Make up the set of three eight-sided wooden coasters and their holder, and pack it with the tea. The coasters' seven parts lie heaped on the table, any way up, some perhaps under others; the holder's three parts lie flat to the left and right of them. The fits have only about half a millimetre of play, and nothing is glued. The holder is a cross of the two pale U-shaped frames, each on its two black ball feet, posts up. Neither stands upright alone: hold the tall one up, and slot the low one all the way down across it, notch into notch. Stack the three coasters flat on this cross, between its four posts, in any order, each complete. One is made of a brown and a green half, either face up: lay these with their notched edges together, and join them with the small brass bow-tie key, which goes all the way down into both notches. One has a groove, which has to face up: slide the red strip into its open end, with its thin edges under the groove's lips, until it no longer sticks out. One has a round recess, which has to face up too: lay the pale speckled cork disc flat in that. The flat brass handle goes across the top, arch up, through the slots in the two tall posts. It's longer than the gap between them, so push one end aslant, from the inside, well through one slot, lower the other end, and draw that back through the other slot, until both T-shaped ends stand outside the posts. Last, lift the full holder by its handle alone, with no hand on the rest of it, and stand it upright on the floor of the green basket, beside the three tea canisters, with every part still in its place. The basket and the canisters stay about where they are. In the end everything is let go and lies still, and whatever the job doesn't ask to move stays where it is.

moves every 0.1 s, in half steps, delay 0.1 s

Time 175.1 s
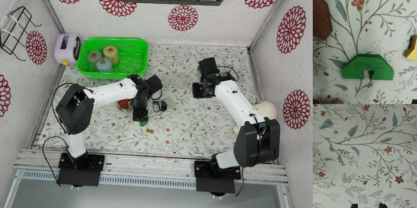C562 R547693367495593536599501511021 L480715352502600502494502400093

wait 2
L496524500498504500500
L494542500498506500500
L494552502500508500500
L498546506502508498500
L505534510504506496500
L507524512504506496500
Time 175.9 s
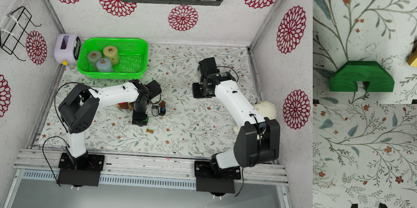C562 R547693367495593536599501511021 L479724351500600500492500400093

L505520510504504496500
L503514508
L500514506
L500514506500504500500
L498518504
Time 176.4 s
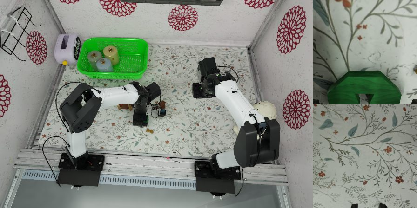C562 R547693367495593536599501511021 L479727351502600501492501400093

L496520500
L496514500
L496506502
L498502504
L498500504
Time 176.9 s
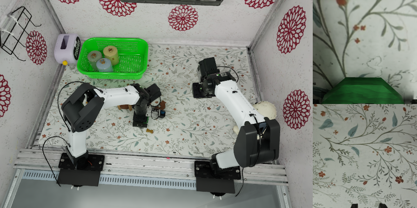C562 R547693367495593536599501511021 L479729351501600501492501400093

hold
hold
L498500502500502500494
L498500502500502500494
L498500502500500500488
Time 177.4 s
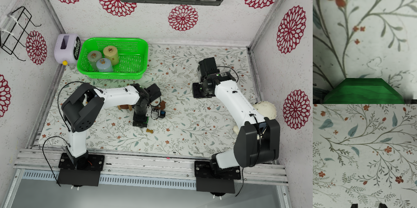C562 R547693367495593536599501511021 L479729351501600501490501401088

L500500502500500500488
L500500502500500500488
L498500502500500500488
L498500500500500500488
L500500500500498500488
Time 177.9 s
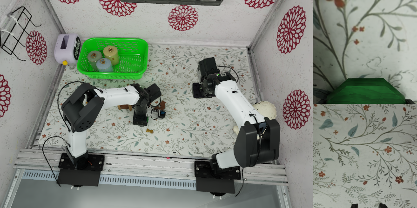C562 R547693367495593536599501511021 L479729351502600501489501401075

L500500500500498500494
L498500500500498500494
L500500500500500500494
L500500500500500500504
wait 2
L500476504500488500500
L501452508500476502500
L505452510500466502500
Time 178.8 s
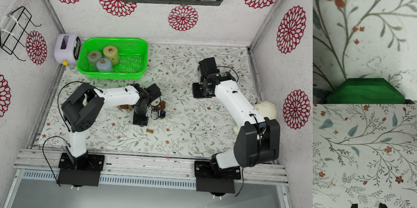C562 R547693367495593536599501511021 L479728351501600500492500400075

L513454513500460500500
L513468511500454500500
L513478509500448500500
L515484511500444500500
L517490511498440500500
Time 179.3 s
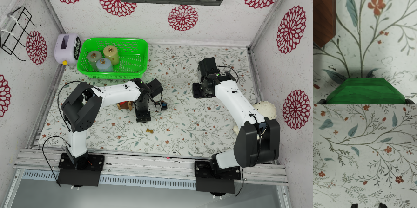C562 R547693367495593536599501511021 L481723353501600501518501402075

L521490512500438500500
L521488514500438500500
L521486514500438500500
L521486514500438500500
L521488512500438500500
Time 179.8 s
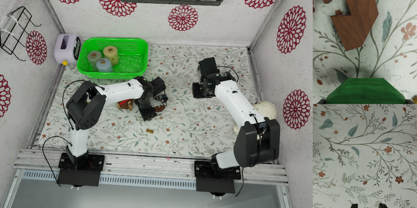C562 R547693367495593536599501511021 L485723354501600501551500414075

L519488513500438502500
L519488513500438502500
L521488512500438502500
L519488513500438502500
L519488511500438502500
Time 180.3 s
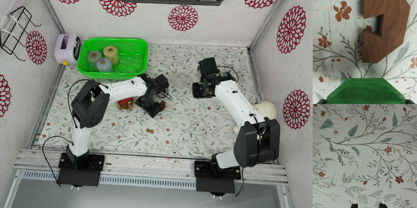C562 R547693367495593536599501511021 L488722356501600501578500438075

L519488511500438502500
L519488511500438502500
L519488511502438502500
L519490511502438502500
L519490511500438502500
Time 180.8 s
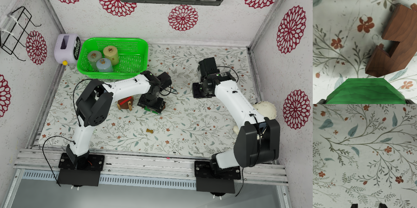C562 R547693367495593536599501511021 L492722358501600501595500470075

L519490513500438502500
L519490511500438504500
L517490509500438504500
L517490509500440504500
L517490509500440504500
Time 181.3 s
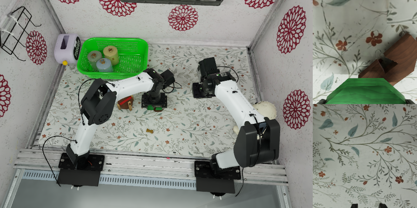C562 R547693367495593536599501511021 L497721361501600500600499505075

L517490509500440504500
L517490509500438504500
L515490507500438506500
L515492507500438506500
L513492507500440506500
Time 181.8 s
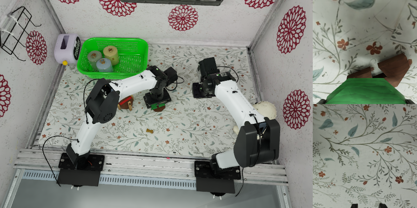C562 R547693367495593536599501511021 L502720364501600500591499540075

L510492505498442506500
L506492504500456506500
L506492502500462506500
L506494502500464506500
L508494505500464504500
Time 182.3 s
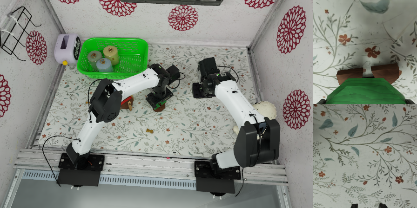C562 R547693367495593536599501511021 L505720366501600500577499564075

L504496502500474504500
L500496498500484506500
L500496494500492506500
L500494496500496506500
L498496496500498506500
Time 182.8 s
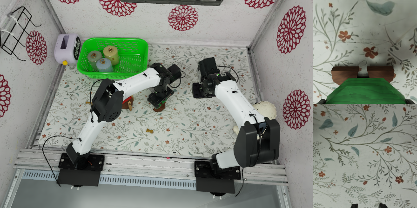C562 R547693367495593536599501511021 L506720367501600500570499571075

L498496496
L496496496
L496498496
hold
hold
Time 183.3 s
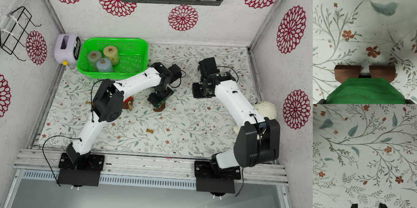C562 R547693367495593536599501511021 L505719366499600499569501572075

hold
hold
hold
L489512517502500498500
L478522532504502496500
L469532538
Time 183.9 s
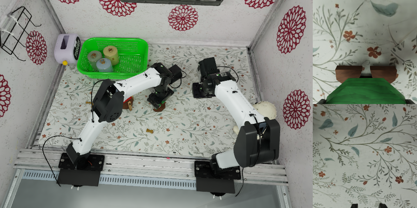C562 R547693367495593536599501511021 L505720366499600500570501572075

L465532541502504498500
L471520542504502496500
L486516529504504496500
L495524512502506498500
L498526502
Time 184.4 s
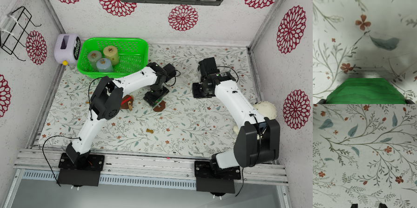C562 R547693367495593536599501511021 L500725372499600501569500572075

L498528498
L498526496
L502520498
L506514498
L508512493
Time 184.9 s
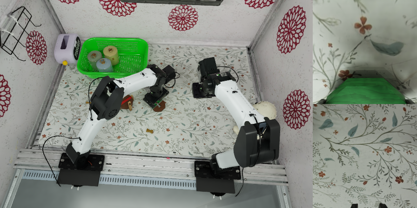C562 R547693367495593536599501511021 L500728372499600501569500572076

L507512489
L507512491
L504510494
L500510498
L498510498
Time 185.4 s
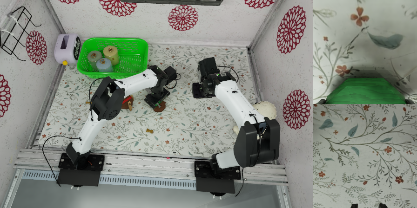C562 R547693367495593536599501511021 L501728370499600501571500571076

L498510498
L498510498
L498508498
L500504500
hold
hold
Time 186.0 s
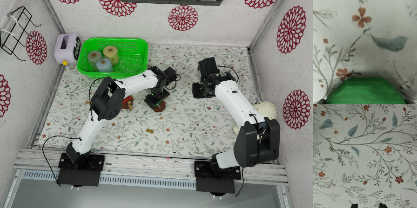C562 R547693367495593536599501511021 L501729370499600501571500571076

hold
hold
L498500500498500500519
L500500498498500500519
L504500496498500500513
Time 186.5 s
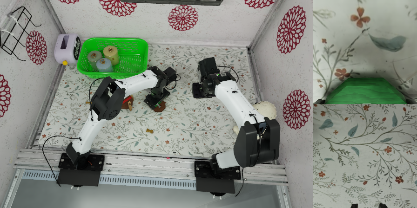C562 R547693367495593536599501511021 L501729370499600501571500571093

L507500491
L509500489
L513498487
L513498489
L509498491
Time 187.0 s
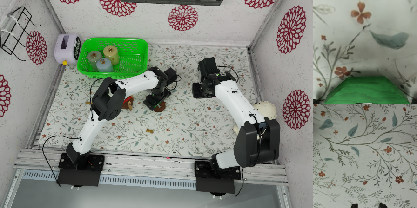C562 R547693367495593536599501511021 L502730369499600501571500571093

L508496495
L506496498
L506496498500498500495
L506498498500498500495
L506496498500500500495
L504496498500500498495
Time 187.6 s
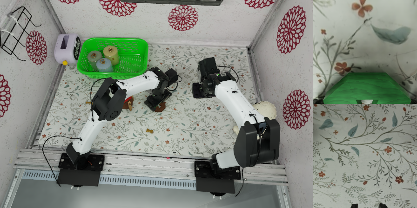C562 R547693367495593536599501511021 L503730369499600501570501571088

L502498500500500498495
L500498500500500500495
L500498500500500500495
L500498500500500500495
L500498500500500500495
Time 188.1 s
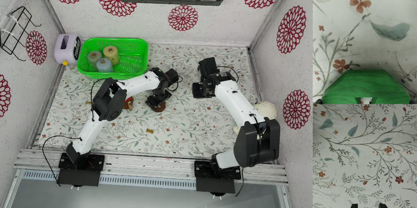C562 R547693367495593536599501511021 L503729369499600500570501571079

L500498500500500500495
L500498500500500500495
L500498500500500500495
L500498500500500500495
L500498500500500500495
